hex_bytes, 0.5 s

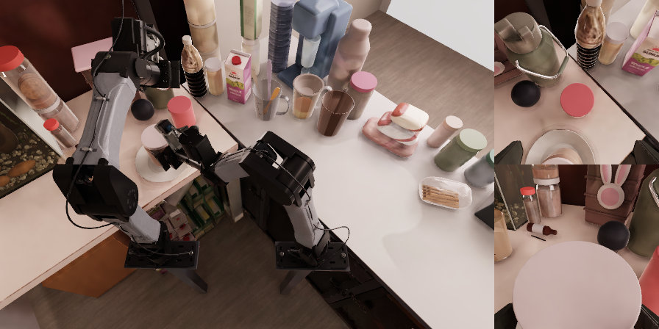R -268 720 504, -79 26 56, 57 0 82, 92. L -248 547 608, 2 72 69, 100 0 -3, 91. Camera 849, -1 86 51, 100 1 0

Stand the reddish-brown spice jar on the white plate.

7F07F57FF7FF7F58007227F87EE80180E7FB7FB000
